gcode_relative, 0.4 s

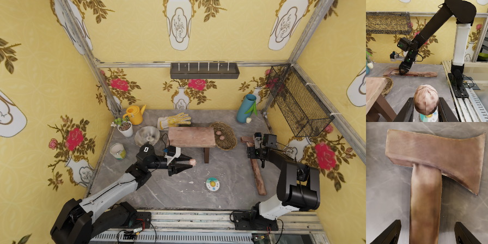R 360 -389 36, 51 -3 -86, -2 -100 2, 65. L 186 15 269, 1 -100 -4, -100 -1 1, 28. Camera -95 25 890, 63 3 -77, 1 -100 -2

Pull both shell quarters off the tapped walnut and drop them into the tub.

T1 G91 G1 X0.4 Y0.3 Z-0.1 A0.0 B0.0 C0.0 S64.9
T2 G91 G1 X-0.3 Y-0.1 Z-0.4 A0.1 B0.1 C0.1 S17.8
